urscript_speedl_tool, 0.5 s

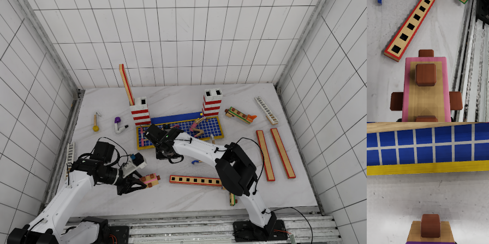R -70 884 416, -9 95 28, 99 6 11, 31. L -154 802 256, 77 64 0, 31 -37 -87, 31. Camera 933, 0 83 55, 100 0 0

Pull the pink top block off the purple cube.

speedl(in_tool([-0.005, 0.000, 0.018, 0.01, 0.00, 0.00]), a=5) # right
rq_move(255) # right
speedl(in_tool([0.002, 0.001, 0.000, -0.01, 0.01, 0.00]), a=5) # left
rq_move(255) # left
